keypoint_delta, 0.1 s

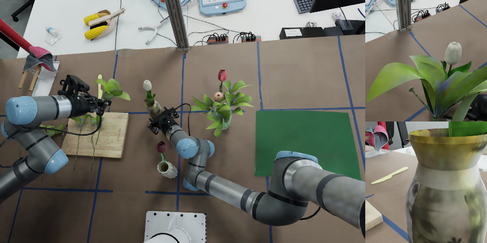R -281 1034 417, -54 46 71, 79 0 61, 88. L -406 765 364, 40 82 41, 79 -8 -61, 3. Camera 1093, -14 93 33, 99 15 0

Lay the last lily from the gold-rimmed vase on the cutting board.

R519487475504500503496500497 L466572513449531463451531448
